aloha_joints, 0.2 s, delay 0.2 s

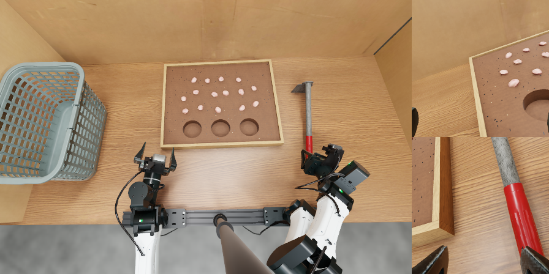R joints -46 48 16 -18 -40 -14, 225 -333 101, 81 7 -59, -14 -94 -31, 52. L joints 2 1 0 -3 10 19, 242 229 179, 99 -13 -8, -15 -95 -29, 94. Camera 33 38 893, 33 3 -94, -2 -100 -4
[0.032, 0.023, -0.001, -0.051, 0.169, 0.334, 1.00, -0.810, 0.834, 0.286, -0.317, -0.698, -0.248, 0.56]

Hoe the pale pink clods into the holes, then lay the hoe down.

[0.032, 0.023, -0.001, -0.051, 0.169, 0.334, 1.00, -1.135, 1.589, 0.608, -0.564, -0.995, -1.026, 0.55]
